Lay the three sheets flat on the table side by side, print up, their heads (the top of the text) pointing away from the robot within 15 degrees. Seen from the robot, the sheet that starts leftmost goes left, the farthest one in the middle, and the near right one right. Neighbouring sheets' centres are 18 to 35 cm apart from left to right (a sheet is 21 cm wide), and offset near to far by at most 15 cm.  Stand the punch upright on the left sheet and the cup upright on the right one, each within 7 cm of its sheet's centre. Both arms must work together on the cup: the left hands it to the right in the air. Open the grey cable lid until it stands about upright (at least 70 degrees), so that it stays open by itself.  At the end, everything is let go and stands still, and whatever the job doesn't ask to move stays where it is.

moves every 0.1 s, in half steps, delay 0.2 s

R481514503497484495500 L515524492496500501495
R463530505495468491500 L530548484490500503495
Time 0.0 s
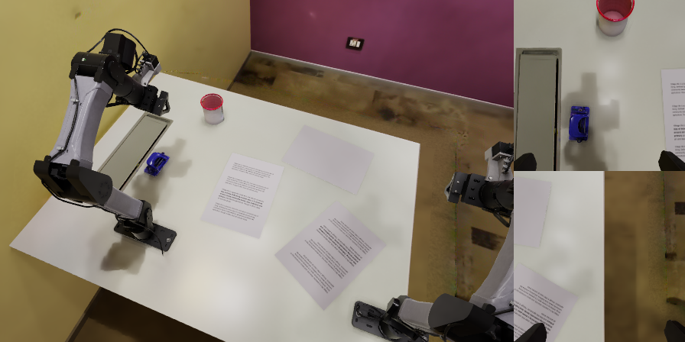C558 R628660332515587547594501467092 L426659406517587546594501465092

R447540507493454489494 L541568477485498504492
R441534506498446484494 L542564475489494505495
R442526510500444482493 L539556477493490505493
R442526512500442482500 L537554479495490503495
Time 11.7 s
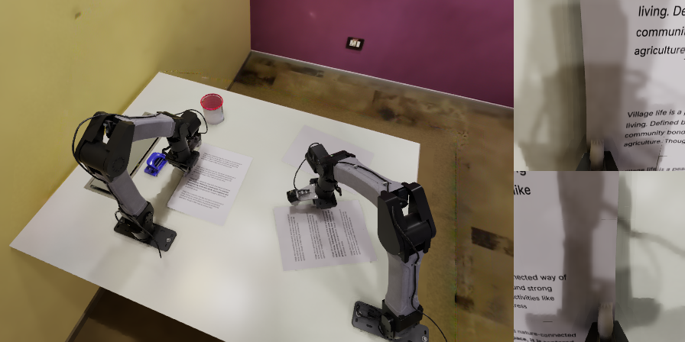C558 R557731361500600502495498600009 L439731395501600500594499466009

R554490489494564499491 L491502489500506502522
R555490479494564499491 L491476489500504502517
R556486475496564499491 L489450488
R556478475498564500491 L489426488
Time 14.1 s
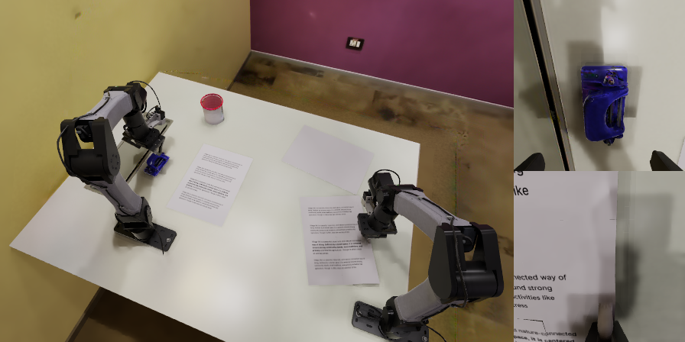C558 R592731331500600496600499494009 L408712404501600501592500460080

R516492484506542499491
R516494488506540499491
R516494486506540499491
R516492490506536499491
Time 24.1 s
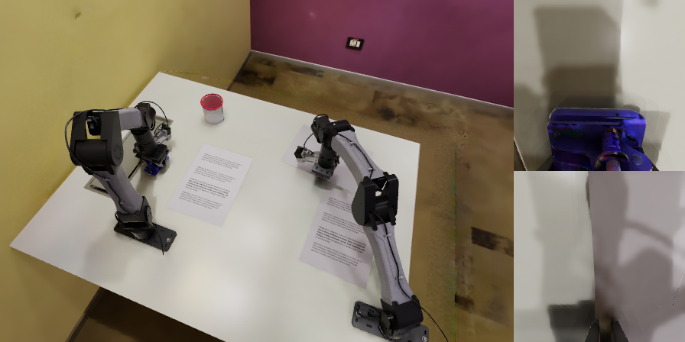C558 R563733389506600500549498587009 L409733404502600501593499464053

R480526499497498510491 L500518482496496501460
R480526499497498510491 L500518482
R478528499499498510491 L500516482
R480528499499498510491 L500516482
R480528499497498510491 L500516482
R500500500500500500491 L500500500500500500490
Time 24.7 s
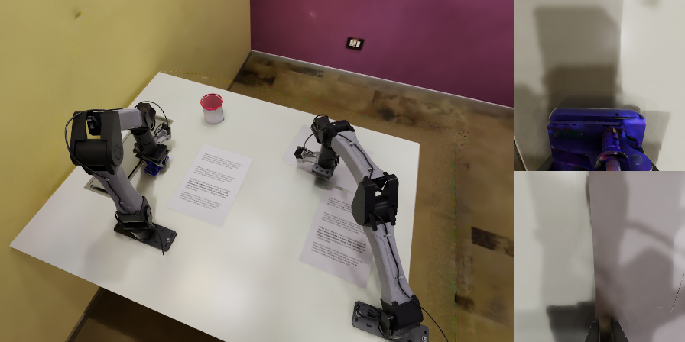C558 R563733389505600500549497587009 L409733404502600501593499464053

hold
R500498500
R498498502
R498496502
R498494502
R498494502
R498494502
R498494502
R498494502
R498494502
R498494502
R498496502
hold
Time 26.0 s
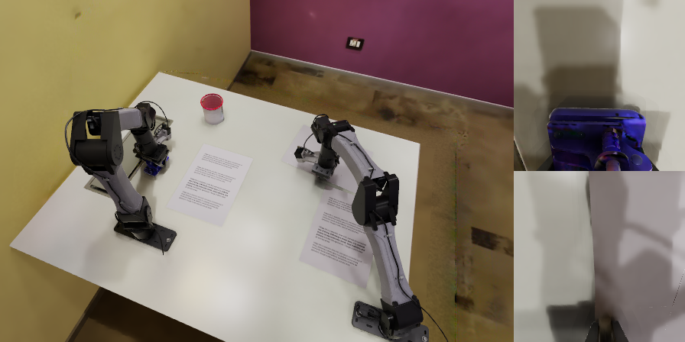C558 R563733390505600500549497587009 L409733404502600501593499464053

R500496498
R500496498
R500496498
R500496498
R503498496
R503498496
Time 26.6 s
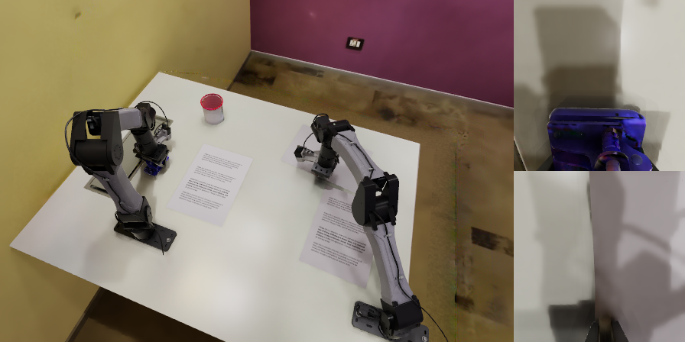C558 R563733390505600501549497587009 L409733404502600501593499464053

R503500496
R503500496
hold
hold
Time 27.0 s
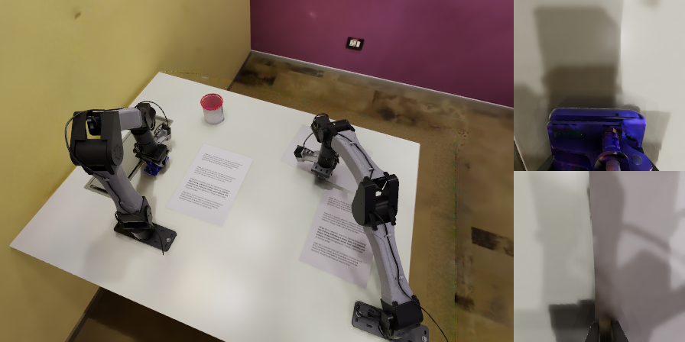C558 R563733390505600501549497587009 L409733404502600501593499464053

R494474497502500500491 L500472500
R484450496504500503491 L500444500498498502490
R486422498514500498491 L510422497
R490408503523500493491 L522408487494496501490
R500398500528502486491 L547426464492498501490
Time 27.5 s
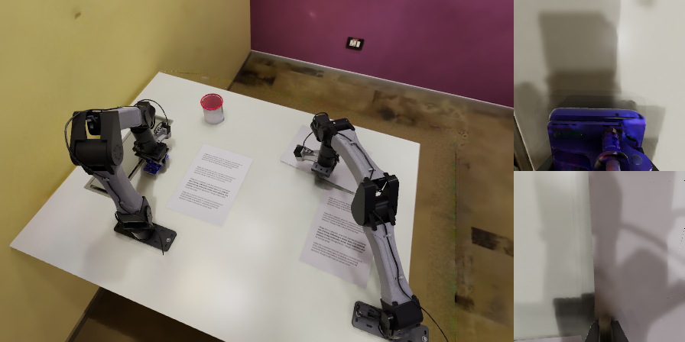C558 R561729390504600502548496588009 L409729407501600503593500464053

R507376511541504483491 L566442449492498501490
R513364522547506482491 L575464440494496501490
R515364526549506483491 L575474440494494501490
R516372530551508483491 L571482441494492501490
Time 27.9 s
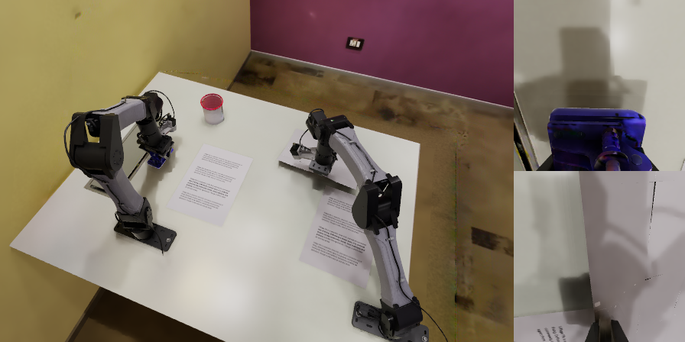C558 R559718387510599509544487589009 L419721405501600502592500461053

R516378528549508481491 L567488437492490501490
R517376527549508481491 L565490436494490501490
R516370528551508481491 L565490438494490501490
R516364528553508481491 L565488440496490501490
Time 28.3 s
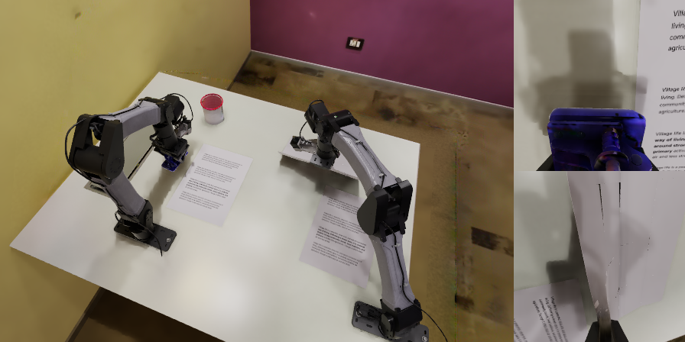C558 R560705388518595524541470586009 L433720400501600502592500460053

R518356529555508483491 L564488444496490501490
R518348529557508484491 L562488444496490501490
R516344528558508486491 L562488448496488501490
R517354527550508491491 L563490452496488501490
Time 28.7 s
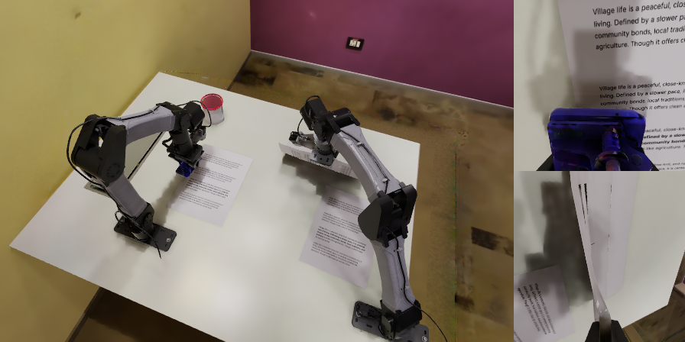C558 R560694389527589537536455582009 L446720393501600501591499459053

R517368523541508496491 L567492457496490501490
R518398517531508498491 L559510466495490503490
R521452509515508494491 L550530471495490503490
R517500506503508490491 L529548482498490502490
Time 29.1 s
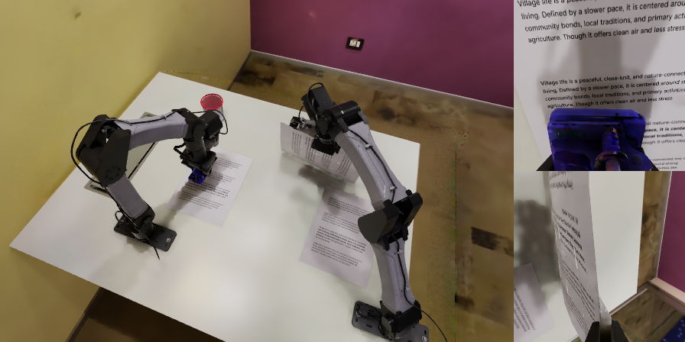C558 R560674392527579554537439570009 L458721387501600501591499459053

R515510510501506490491 L515558494500490498490
R512496512507506493491 L501554496500492498490
R512486512511506495491 L497548495
R511486512508506497491 L500528498
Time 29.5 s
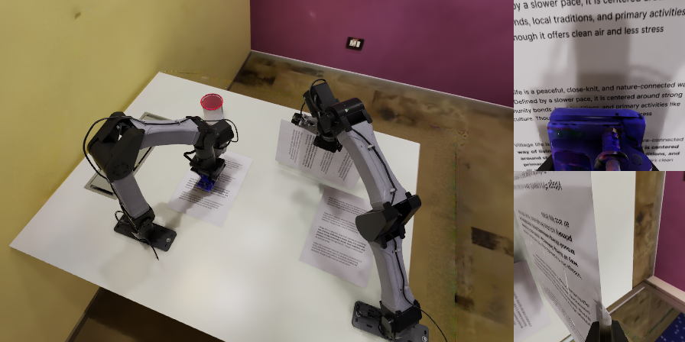C558 R561675391530580552536440572009 L461729385500600500592500462053

R507488511508504499491 L500514498
R503484510510504501491 L497506495500498500528
R503492506506502501491 L493506491498498502528
R501496504 L491506489497498504524
